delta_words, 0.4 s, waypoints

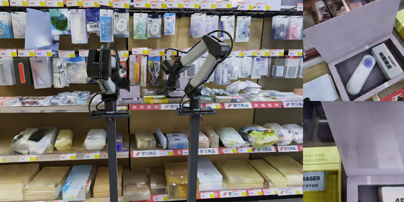R 116 261 1461, -7 68 73, 100 0 10, 9. L -179 239 1392, 21 68 70, 96 0 -29, 83. Camera 329, 0 22 98, 100 0 0

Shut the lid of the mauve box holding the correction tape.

R right 0 tipaway 0 close 9 L left 2 down 9 away 32 tipaway 11 cw 7 tipright 3 open 9
